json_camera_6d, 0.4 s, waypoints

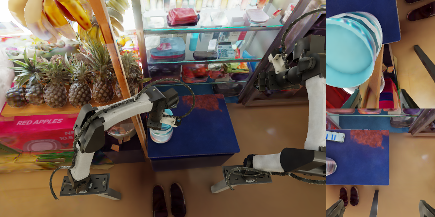R 411 -95 668, -1 5 100, 100 -6 1, 93. L -35 76 831, -4 46 89, -18 87 -46, 50. Camera 1463, -1 -53 -85
{"right": {"position": [0.411, -0.095, 0.668], "rotation": [-0.060, -0.997, 0.045, 0.998, -0.060, 0.010], "gripper": 0.093}, "left": {"position": [-0.035, 0.076, 0.831], "rotation": [0.983, 0.176, -0.045, -0.177, 0.872, -0.456], "gripper": 0.050}}

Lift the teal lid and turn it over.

{"right": {"position": [0.411, -0.095, 0.668], "rotation": [-0.060, -0.997, 0.045, 0.998, -0.060, 0.010], "gripper": 0.093}, "left": {"position": [-0.029, 0.073, 0.842], "rotation": [0.975, 0.218, -0.037, -0.210, 0.858, -0.469], "gripper": 0.050}}
